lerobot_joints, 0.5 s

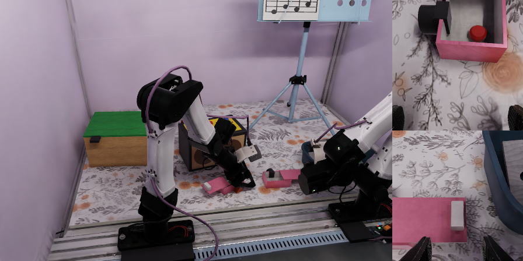R joints 94 68 24 -55 54 101, 130 -186 74, 81 -6 -59, -6 -100 1, 33. L joints -46 97 35 9 28 33, 189 -6 28, 3 -71 -70, -100 -3 -1, 71. Camera -568 289 688, 84 -13 -52, -15 -99 1
{"right_j1.pos": 93.9, "right_j2.pos": 67.7, "right_j3.pos": 23.8, "right_j4.pos": -54.9, "right_j5.pos": 53.8, "right_j6.pos": 100.6, "right_grip.pos": 36, "left_j1.pos": -45.8, "left_j2.pos": 96.7, "left_j3.pos": 35.1, "left_j4.pos": 9.0, "left_j5.pos": 28.3, "left_j6.pos": 32.9, "left_grip.pos": 76}

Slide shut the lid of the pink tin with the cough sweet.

{"right_j1.pos": 93.9, "right_j2.pos": 67.7, "right_j3.pos": 23.9, "right_j4.pos": -54.9, "right_j5.pos": 53.7, "right_j6.pos": 100.6, "right_grip.pos": 36, "left_j1.pos": -46.5, "left_j2.pos": 97.0, "left_j3.pos": 37.1, "left_j4.pos": 9.9, "left_j5.pos": 34.3, "left_j6.pos": 33.5, "left_grip.pos": 77}
